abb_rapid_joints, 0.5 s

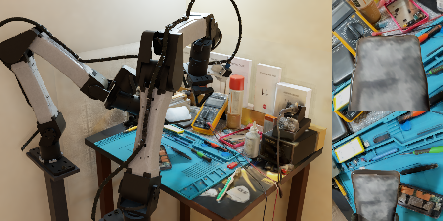R joints 23 113 118 -79 -12 46, 377 -32 211, 16 30 -94, -35 -88 -34, 93. L joints -41 73 31 9 -24 10, 316 47 132, 85 -20 -48, -40 -84 -36, 70. Camera -397 -781 592, 61 70 -38, 75 -66 0
T_ROB_R: MoveAbsJ [22.8,112.7,117.6,-79.4,-12.3,46.4], vmax, fine, tool0;
T_ROB_R: g_MoveTo 93.2;
T_ROB_L: MoveAbsJ [-40.8,72.9,31.4,9.4,-23.9,10.0], vmax, fine, tool0;
T_ROB_L: g_MoveTo 70.1;

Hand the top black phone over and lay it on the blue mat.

T_ROB_R: MoveAbsJ [24.4,115.9,121.7,-80.4,-12.6,48.4], vmax, fine, tool0;
T_ROB_L: MoveAbsJ [-43.8,74.1,32.8,12.2,-27.5,7.7], vmax, fine, tool0;
T_ROB_L: g_MoveTo 57.9;
